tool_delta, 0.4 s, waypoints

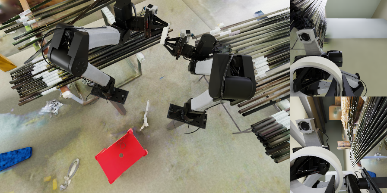R 102 510 466, -90 1 44, 0 100 -3, 20. L 89 428 481, 99 -1 -12, -1 -100 1, 10. Camera 712, 0 94 34, 100 0 0

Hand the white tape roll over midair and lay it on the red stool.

R504496503501501500480 L500500500500501500490
